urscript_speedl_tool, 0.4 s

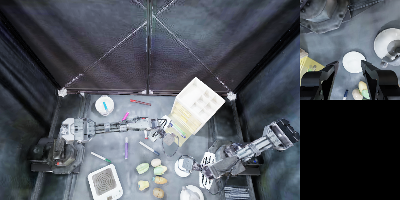R 289 941 84, 10 99 11, -28 13 -95, 41. L 119 1007 303, 51 85 12, 60 -44 67, 41. Camera 1134, 2 90 44, 100 -3 0

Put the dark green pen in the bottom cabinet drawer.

speedl(in_tool([0.000, 0.000, 0.000, 0.00, 0.00, 0.00]), a=5) # right
rq_move(83) # right
speedl(in_tool([0.045, -0.087, -0.059, 0.12, 0.01, -0.16]), a=5) # left
rq_move(83) # left
